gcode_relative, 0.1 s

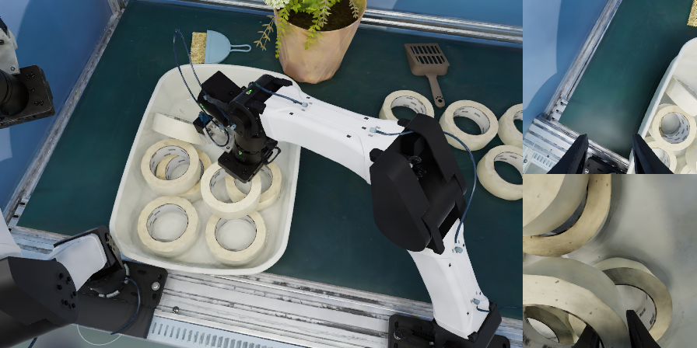R 244 104 70, 8 15 -99, 91 -42 1, 22. L 189 420 262, 43 23 -87, 49 -87 1, 42. Camera -117 -1 746, 47 9 -88, 19 -98 0

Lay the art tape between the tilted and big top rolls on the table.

T1 G91 G1 X2.4 Y-2.1 Z15.1 A0.3 B-0.2 C0.0 S0.0
T2 G91 G1 X0.0 Y0.0 Z0.0 A0.0 B0.0 C0.0 S41.9
